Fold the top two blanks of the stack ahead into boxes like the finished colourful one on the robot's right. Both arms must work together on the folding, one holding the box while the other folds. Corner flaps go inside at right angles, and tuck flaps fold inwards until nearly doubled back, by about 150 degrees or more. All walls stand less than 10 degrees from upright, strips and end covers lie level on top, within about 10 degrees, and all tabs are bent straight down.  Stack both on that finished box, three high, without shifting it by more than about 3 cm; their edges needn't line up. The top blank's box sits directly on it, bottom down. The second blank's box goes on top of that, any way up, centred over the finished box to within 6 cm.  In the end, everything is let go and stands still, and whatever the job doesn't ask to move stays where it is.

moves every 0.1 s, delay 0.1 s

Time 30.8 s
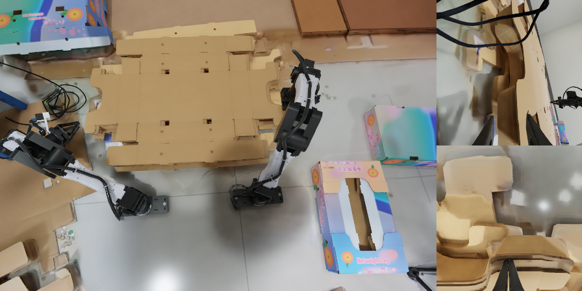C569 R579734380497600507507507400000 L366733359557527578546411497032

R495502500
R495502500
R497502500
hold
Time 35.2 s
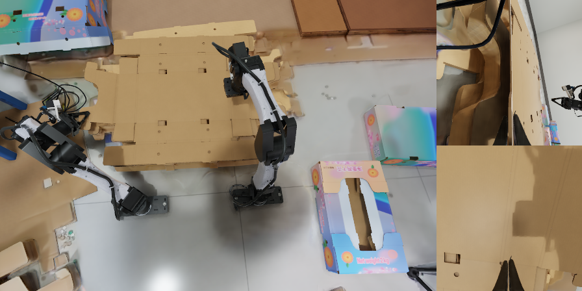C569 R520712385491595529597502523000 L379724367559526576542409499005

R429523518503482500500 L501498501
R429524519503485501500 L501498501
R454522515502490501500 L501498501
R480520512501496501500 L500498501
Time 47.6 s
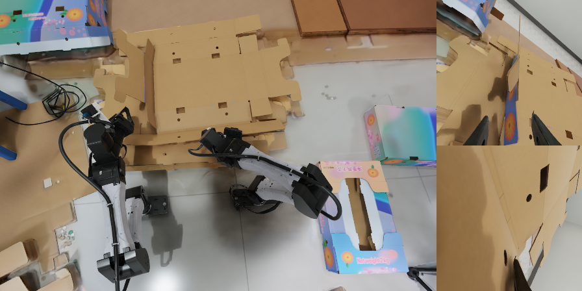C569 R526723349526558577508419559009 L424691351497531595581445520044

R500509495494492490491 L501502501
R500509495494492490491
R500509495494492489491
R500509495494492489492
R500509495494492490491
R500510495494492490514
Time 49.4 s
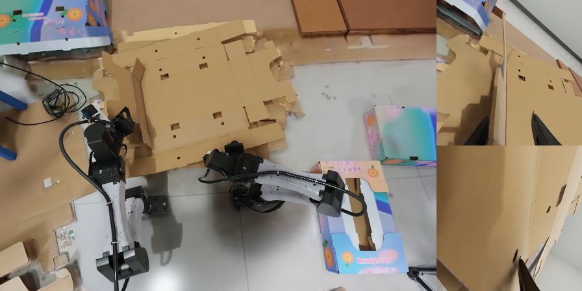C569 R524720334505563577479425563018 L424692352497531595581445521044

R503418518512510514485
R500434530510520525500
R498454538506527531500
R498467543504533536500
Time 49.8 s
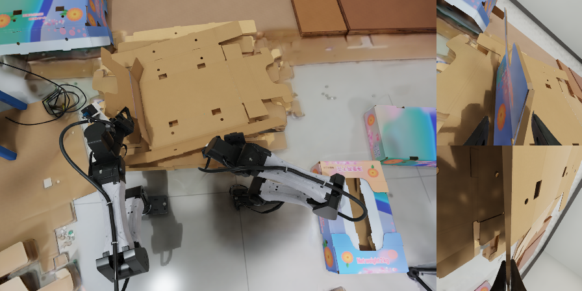C569 R522706337503567575479428566003 L424692352497531595581445521044

R501469545504538537498
R502467546505542540498
R501465547506544543498
R501463549507547544498
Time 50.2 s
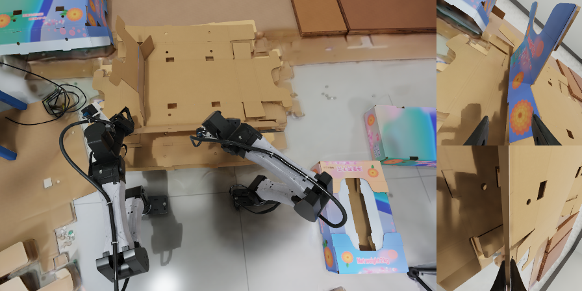C569 R518708346506578562501438578003 L424692352497531595581445520044

R501462551507550545498
R499457557509556547497
R498454559510560549495
R497453561510563550493
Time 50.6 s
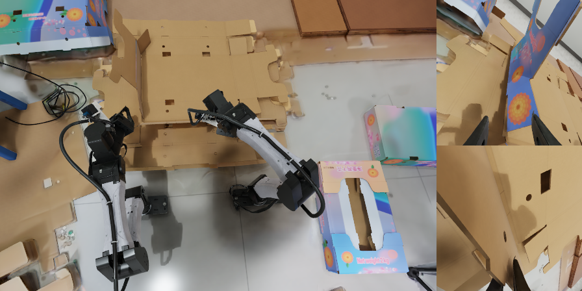C569 R516711353505588547521453586009 L424692352497531595582446520044

R496452567509569552491
R494452578506575556491
R491453590503582561490
R488462609499588564490
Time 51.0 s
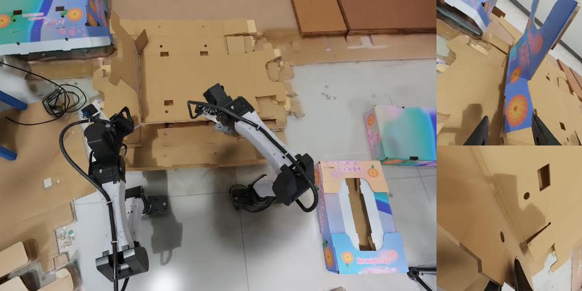C569 R516711355504590543527458587011 L424692352497531595582446521044

R485472629495594567490
R484489649493594565490
R482506669491595563490
R481523689489596561490
R480541709486597559490
R480541709487597558490
R480541708487597558490
R480540708487597558490
R480540708487597558490
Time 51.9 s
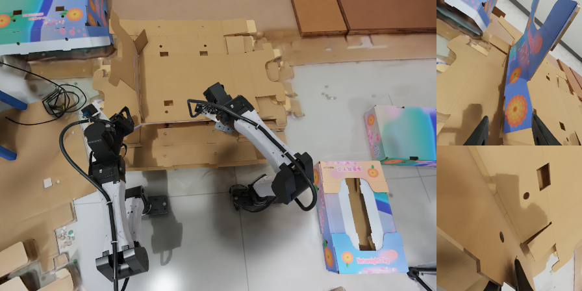C569 R516712355504591542528459587012 L424692352496531595582446521045

R480540708487597558490
R480540708487597558490
R480540708487597558490
R480541708487596558490
R480540708487596558490
R481540707487596558490
R481541707487596558490
R481540707487596558490
R481540707487596558490
R500500500500500500490
hold
R501497504502504502490
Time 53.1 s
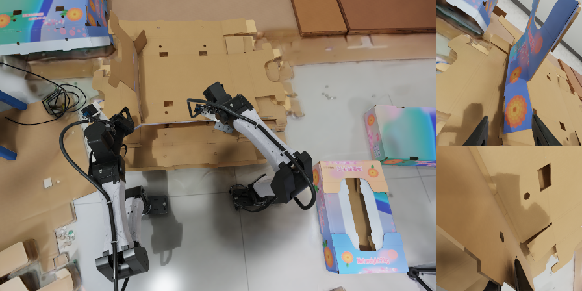C569 R515713355504592539522462590010 L424693352497532595581446521045

R505487511508515507492 L500497501
R509482514510521508495 L499498501
R510482515511523509500 L499497501
R509482515511524509500 L498497500
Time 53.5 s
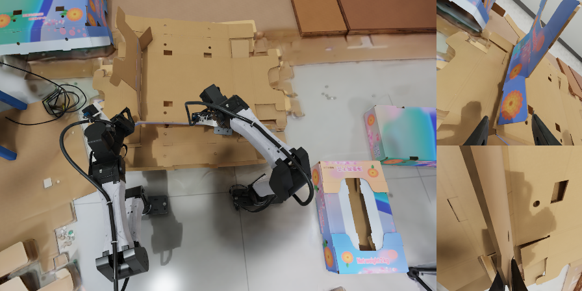C569 R513716352503594534508466594005 L425693352498533595581445521045

R509482514510523509496 L498497500
R510484511514521507496 L499498500
R511487508517519505496
R510492502517515502496 L497501500
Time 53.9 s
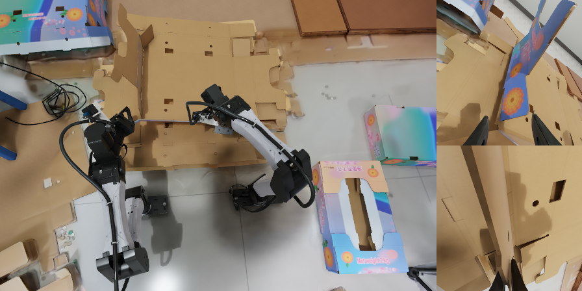C569 R514714354503592539511461591004 L425692352499531595581445519045

R508497497515512500497 L498501500
R508500495514510498497
R510502494514510497497
R512504493515512497498
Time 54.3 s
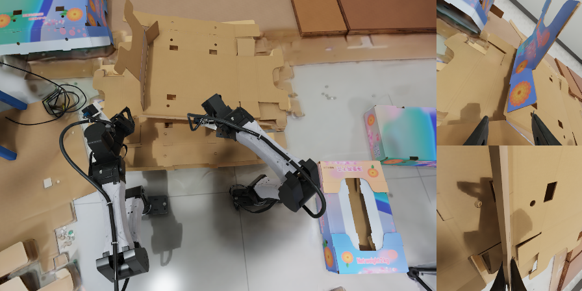C569 R516714353505585552509448585003 L425692352499531595581445519045

R513505492516513497498
R514506492517514497498
R514505492518514498498
R512502496514514500498
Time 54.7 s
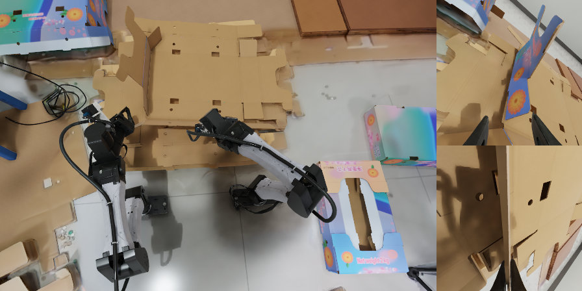C569 R518716349510577563505437577003 L425692352498531595581445520045

R512501497513514501498
R511500498514513502498
R511501497515513501498
R510500497515512502498
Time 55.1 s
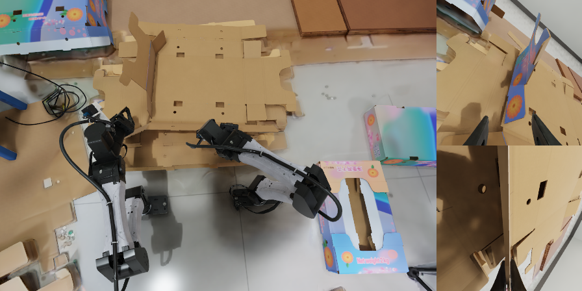C569 R520719347515571569504430571003 L425692352498532595581445520045

R511499498515512502498
R512500498515512501498
R511499499514511501498
R510497501512511502498
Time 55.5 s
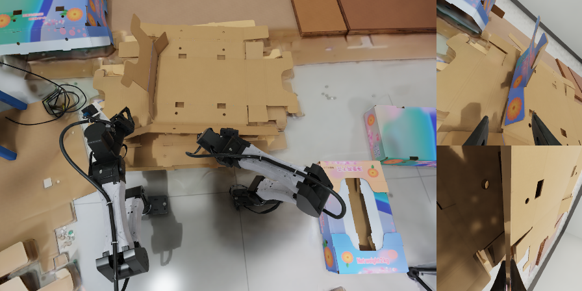C569 R521720345518565574503425566003 L425692352498532595581445520045

R508495502510510504498
R506494503509509504498
R506495502509509504498
R505495502508508504498
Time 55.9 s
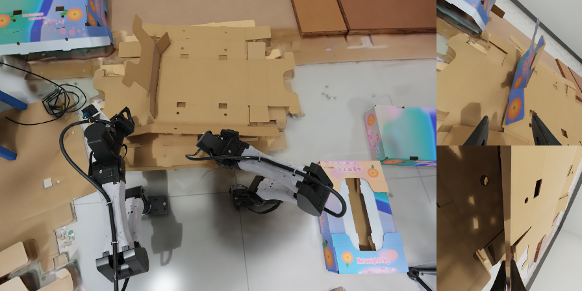C569 R522720345520563575503423564003 L425692352498532595581445520045

R505495502508508504498
R505496502507508504498
R504497502506507504498
R503498501504505504498
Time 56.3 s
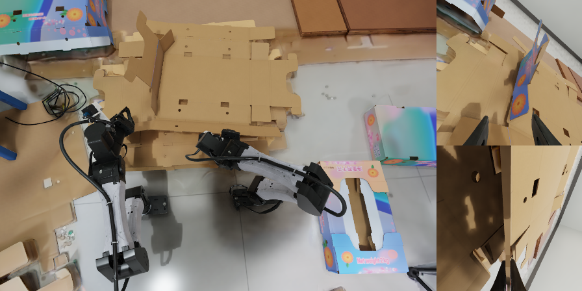C569 R523719345523559577506420560003 L425692352498532595581445520045

R501500500502503503498
hold
hold
R499502500
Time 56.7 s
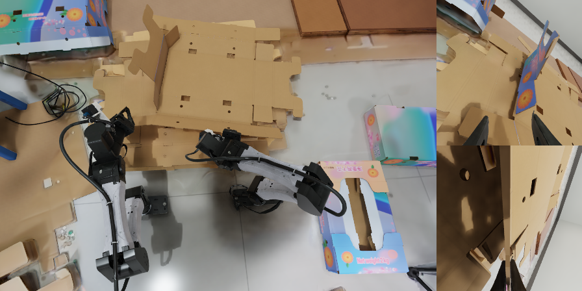C569 R524719346524557579510418556003 L425692352498532595581445520045

R499502500
R499502500
R498502499
R498501499
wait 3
R499502497497496499498
R499503493496493498498
R499504491494490497498
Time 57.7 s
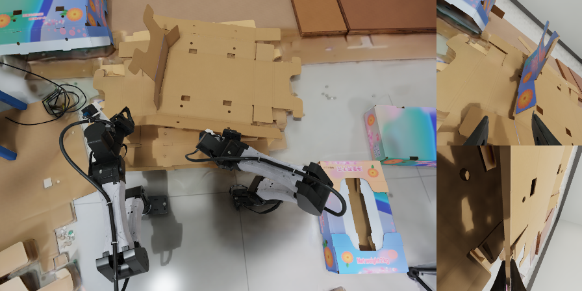C569 R524719346524557578510418557003 L425692352498531595581445520045

R498503489493488497498
R496505490493487497498
R494508490493487496498
R493510491493487496498
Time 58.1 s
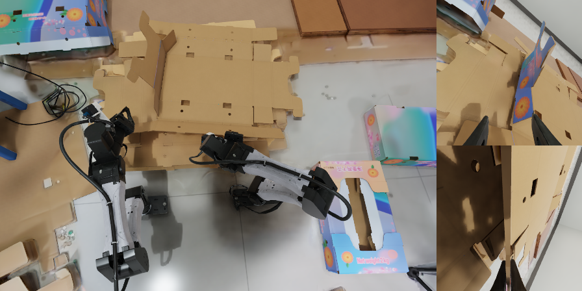C569 R525720344521559578505420559003 L425692352498531595581445520045

R492508493494489497498
R492505495495491498498
R492503496496492499498
R492502496496493499498
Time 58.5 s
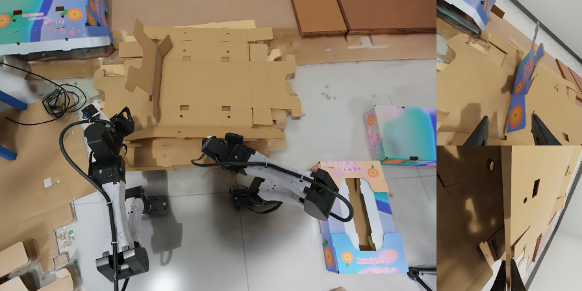C569 R525722343519561577502421561003 L425692352498531595581445520045

R492502496496493499498
R492502496496493499498
R493501497497494499498
R495500498498496499498
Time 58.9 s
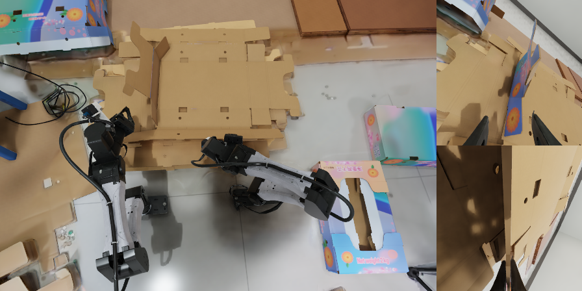C569 R524722342517562577499422563003 L425692352498531595581445520045

R498499499
hold
R500498501
R500498501
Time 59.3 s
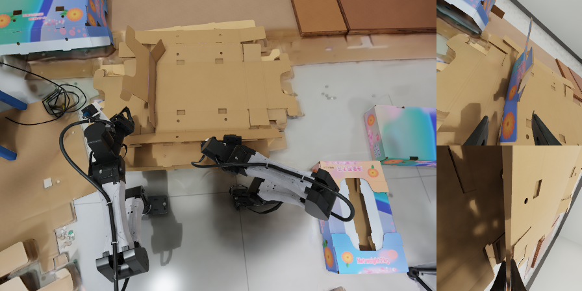C569 R523723341515563576497424564003 L425692352498531595581445520045

R500498501
R500498501
R500498501
R500498501
R500498501
R500498501
R500498501 L503500510504506501495
R500498501 L506499520508512503495
R500498501 L509505526507514502494
L509517526502514501500
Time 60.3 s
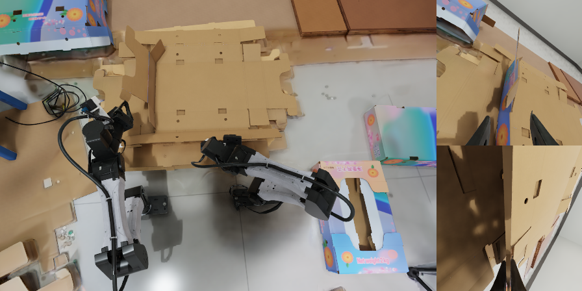C569 R523723341515563576497424564003 L425686357502521598584446510040

L508519525498510500495
L506516522497506499500
L504512515497503499500
L504502507499500500488
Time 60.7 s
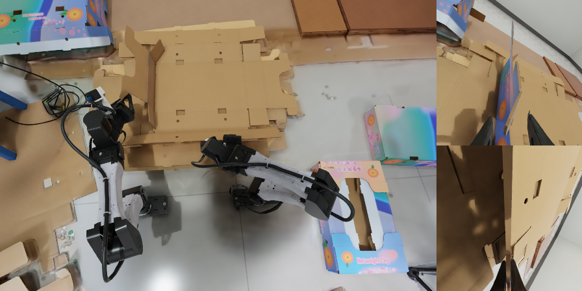C569 R523722341514563576497424564003 L426691366511523597584446503035

L503497502500498502488
L501495501500496502482
L498497500499495503487
L498496499499494503482
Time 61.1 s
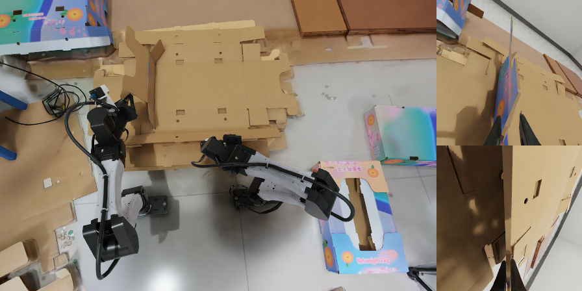C569 R523722341514563576497424564003 L428692367511525596585447504015

L497495499499494503488
L497496499499495502500
L497496499501497501500
L495497499497492498500
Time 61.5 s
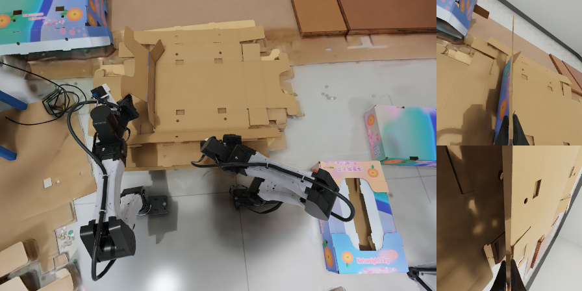C569 R523722341514563576497423564003 L428692367506528596586450509003

L493498499494486496498
L492498499491480494498
L492499500490478493498
L492500500489476493498
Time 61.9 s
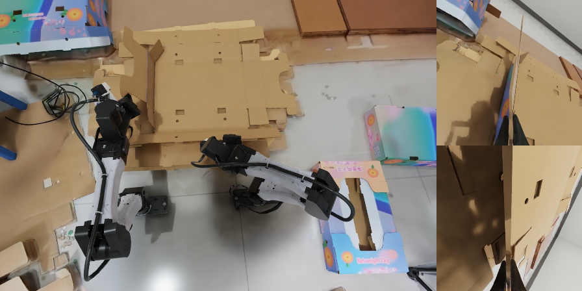C569 R523722341514564576497424564003 L428691367495535594583450523003

L494500499489475494498
L494500499489474495498
L494500499490474496498
L494500500490474496498
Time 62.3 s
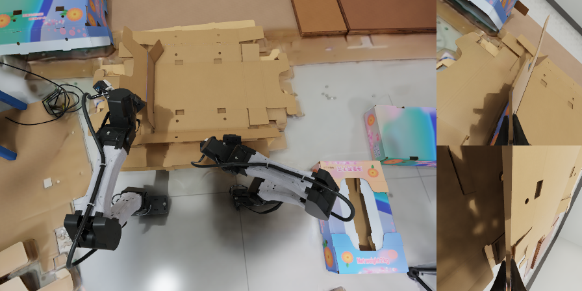C569 R523722341514564576497424565003 L428690368476549584573453549003

L494499500491474496498
L495499500491475497498
L496499500491475497498
L496498501492475497498
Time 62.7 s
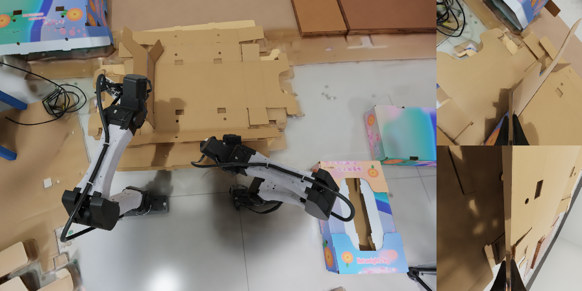C569 R523722341514564576497424564003 L428690368460562568558460571003

L496498501492475497498
L497498501493475498498
L497499502493476498498
L498499503493476498498
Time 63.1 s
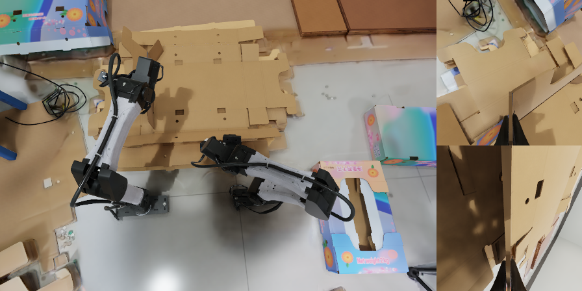C569 R523722341514564576497424564003 L428689368447571546538471588003

L498499503493476498498
L498500503497483499498
L498501502501490500498
L498500500503494500498
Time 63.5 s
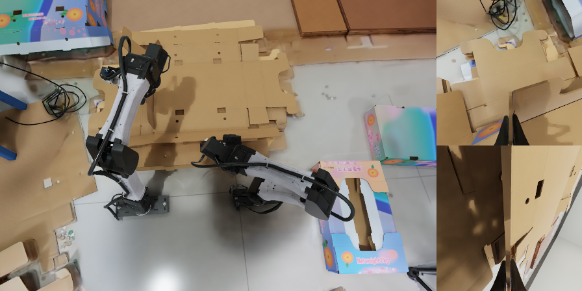C569 R523722341514563576496423564003 L429689369441576527520481596003

L497499500503495500498
L497500500503495500498
L497500500503496501498
L497500501502496501498
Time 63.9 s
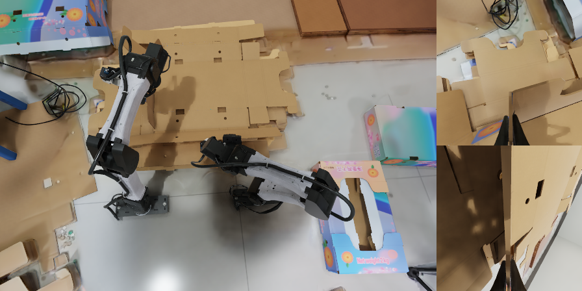C569 R523722342515563577496423564003 L429689369441577526518481596003

L497500500501497501498
L497500501501498501498
L497498501
L498498501
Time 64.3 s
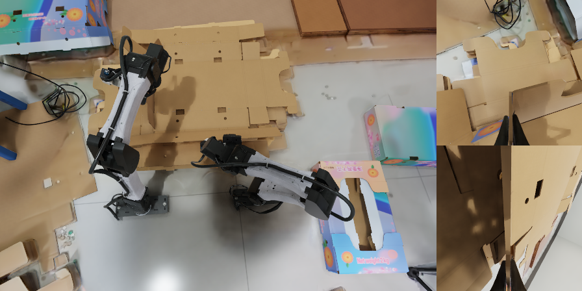C569 R523722342515563577496423564003 L429690369441577525516481597003

L498498501
L498498501
L499498501
L499498501
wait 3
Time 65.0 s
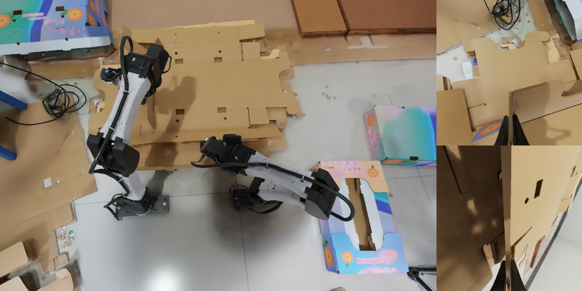C569 R523722342515563576497423564003 L429690369441576526517480597003

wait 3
L499500500501500500514
L499500500501500500509
L500501498499500500505
L502503496497501499500
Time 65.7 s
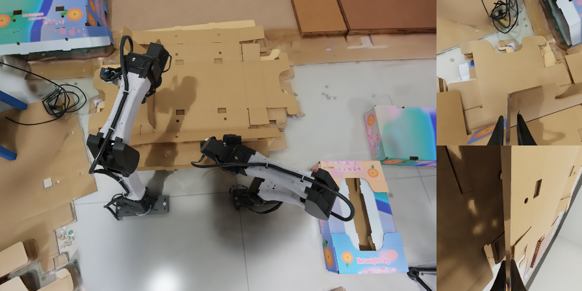C569 R523722341515563576497423564003 L428689370439574527515477596012

L503504496496502498500
L503504498497502498500
L503503498497502498511
L502503498497502499511
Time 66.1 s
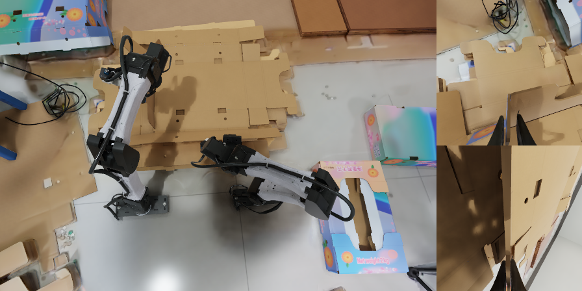C569 R523722341515563576497423564003 L428689370439574527515477596014

L502503498498502499506
L501502499
hold
L500501498
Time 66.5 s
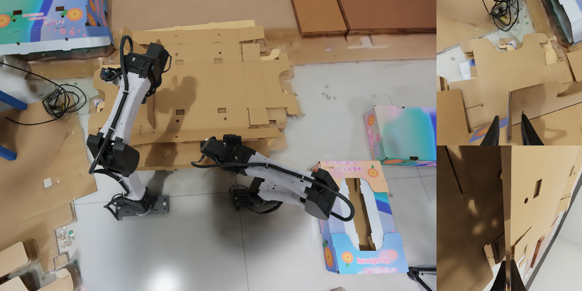C569 R523722341515563576497423564003 L429689369440576527516478596022

L505497497
L511494495
L511492502504501500500
L510493512508503499500
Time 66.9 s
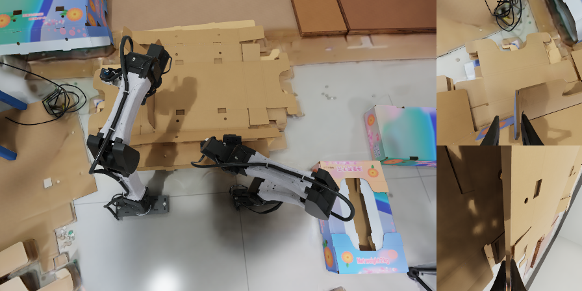C569 R523722341515563576497423564003 L429688367440576525517481597022

L506495514507502499500
L504495513504502500500
L502496509
L503496508
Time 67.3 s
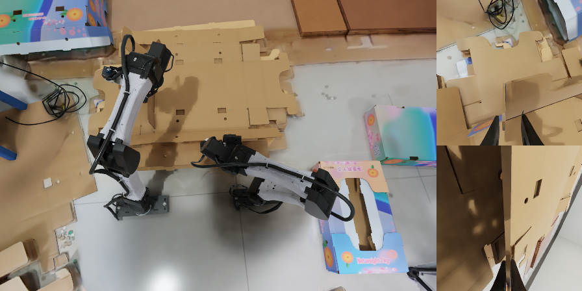C569 R523722341515563576497423564003 L431687370442575530519476595022

L513487500506504500500
L523474493511508500500
L522478487509517504500
L514486481507524508500
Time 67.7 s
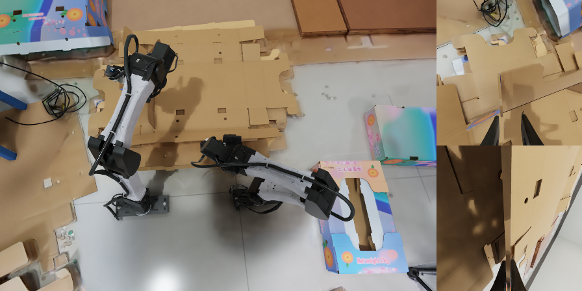C569 R523722341515563576497423564003 L436685370445574537525472593022

L505498476500528513496
L503506476496531517500
L505509478494533519494
L506510478493534520500
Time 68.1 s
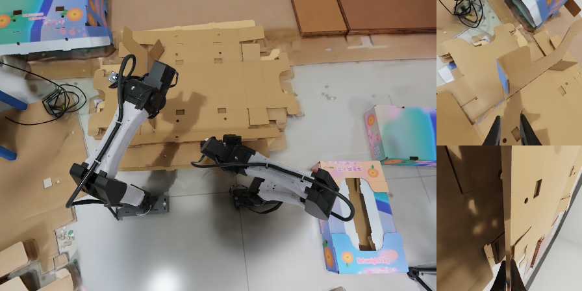C569 R523722341515563576497423564003 L439684363453567557552468580018

L506510478494535520500
L507511478494535519500
L506515477493536519494
L506519478493537518494
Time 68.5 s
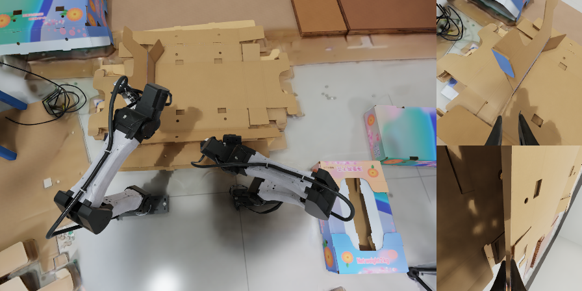C569 R523722341515563576497423564003 L440686356464562570579480558014

L499530476494537517495
L494539475494538516500
L480551475494533513491
L474559477495531510493
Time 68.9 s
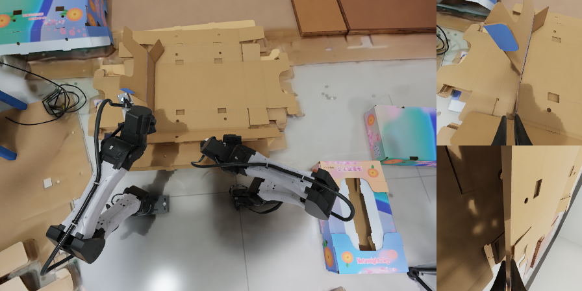C569 R523722341515563576497423564003 L436695348480559578595494529003

L488544486495525506500
L509524495496522503500
L519507503499517501500
L512504503499510500500
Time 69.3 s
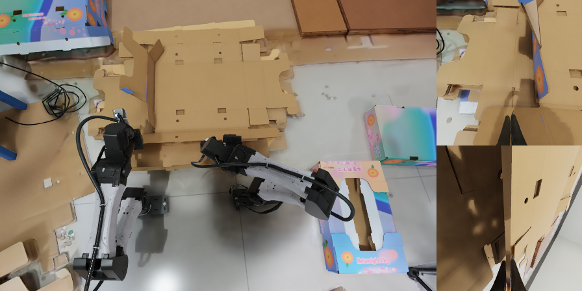C569 R523722341515563576497423564003 L429706342489561579599501512000

L507504502500505499500
L505503502500503499500
L502503501
hold
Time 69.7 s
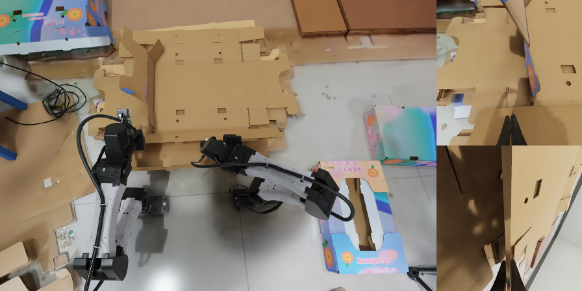C569 R523722341515563576497423564003 L431707342494561579600501506000

hold
hold
hold
L501509511
L502517522
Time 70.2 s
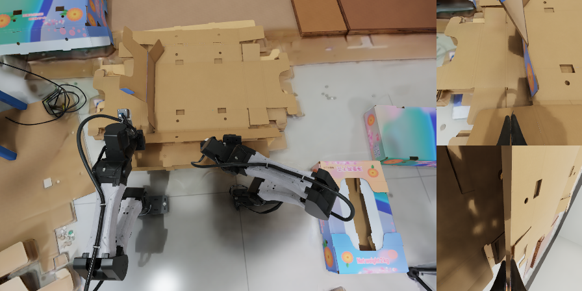C569 R523722341515563576497423564003 L432707343495560580600501505000

L504526527497499500500
L505528526496499500500
L505526527497498499500
L504525527497497499500
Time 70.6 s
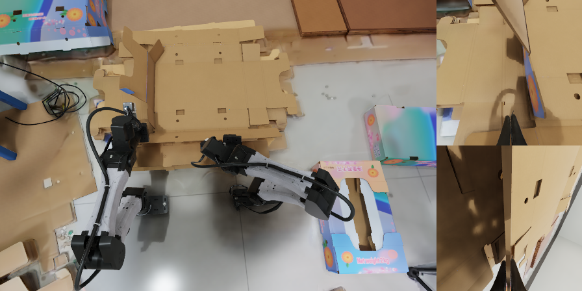C569 R523722341515563576497423564003 L433715354496561579600501505000

L514516514498497500500
L525508501
L530498499
L527496502500495500500
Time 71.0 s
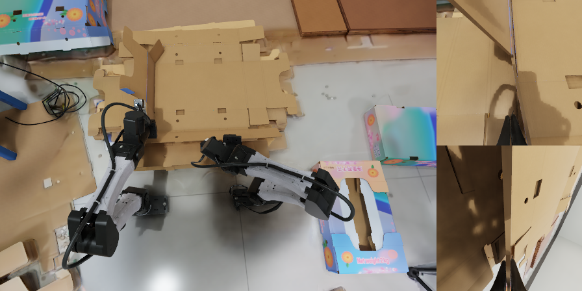C569 R523722341515563576497423564003 L440720358498563578600501502000

L524494511501494499500
L523486519503493499500
L520480528505494499500
L518479533505494499500
